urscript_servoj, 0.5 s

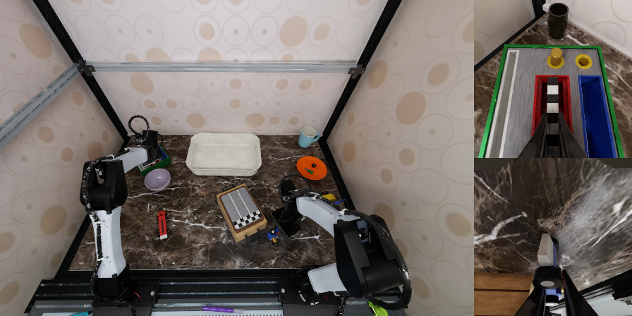R joints 14 86 43 -49 -9 73, 199 -232 27, -8 15 -99, -87 -49 0, 23. L joints 1 134 99 -19 -25 -31, 572 378 42, 53 42 -74, 63 -77 1, 14. Camera -58 -53 795, 64 -2 -77, -1 -100 1
servoj([0.2415, 1.4981, 0.7447, -0.8637, -0.1586, 1.2726]) # right
rq_move(191) # right
servoj([0.0138, 2.3464, 1.7346, -0.3324, -0.4402, -0.5350]) # left
rq_move(217) # left

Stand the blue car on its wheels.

servoj([0.2716, 1.4338, 0.9164, -1.0841, -0.1271, 1.3053]) # right
rq_move(255) # right
servoj([0.0104, 2.3382, 1.7254, -0.3313, -0.4427, -0.5382]) # left
rq_move(176) # left
